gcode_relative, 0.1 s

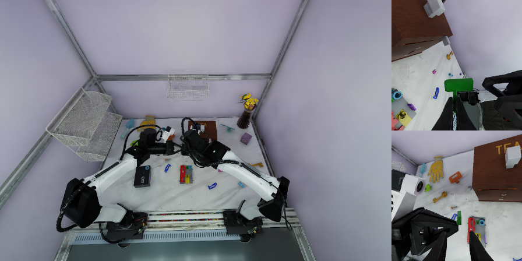R 282 -20 299, 66 34 -68, 9 -92 -38, 28. L 293 14 253, 16 -93 -32, -40 -36 84, 4. Camera -109 -49 904, 63 -2 -78, -3 -100 0

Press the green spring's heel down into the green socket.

T1 G91 G1 X0.0 Y0.0 Z0.0 A0.0 B0.0 C0.0 S29.1
T2 G91 G1 X0.0 Y0.0 Z0.0 A0.0 B0.0 C0.0 S0.0
